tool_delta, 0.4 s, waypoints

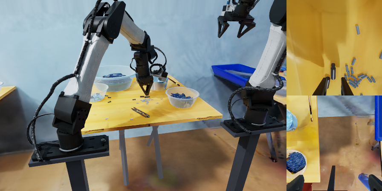R 385 50 812, -10 90 42, 98 2 18, 94. L 15 316 787, 14 99 3, 23 0 -97, 21. Camera 346, 0 39 92, 100 0 0

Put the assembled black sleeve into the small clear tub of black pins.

R500500500 L499499518500500501500
